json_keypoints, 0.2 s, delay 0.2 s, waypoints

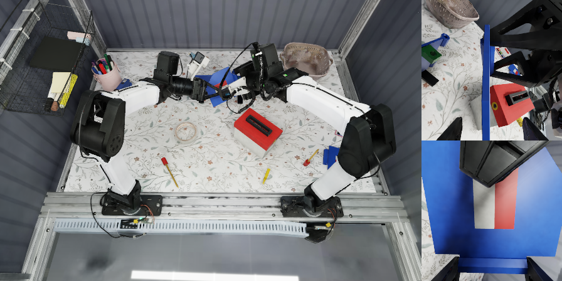R 389 -57 196, 62 44 -65, 54 36 76, 60. L 353 21 183, 9 -95 -30, -72 -27 64, 57. Camera -196 23 840, 47 2 -88, 1 -100 -1
{"right": {"points": [315.0, -109.6, 273.8, 368.1, -71.3, 165.6, 410.8, -42.3, 226.2]}, "left": {"points": [342.6, 135.2, 218.6, 325.4, 10.8, 207.5, 381.2, 31.6, 158.0]}}

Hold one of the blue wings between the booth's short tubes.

{"right": {"points": [314.3, -109.8, 276.0, 378.7, -64.5, 183.3, 400.0, -49.9, 213.7]}, "left": {"points": [345.2, 136.1, 222.2, 332.1, 11.1, 211.0, 387.8, 33.8, 161.9]}}
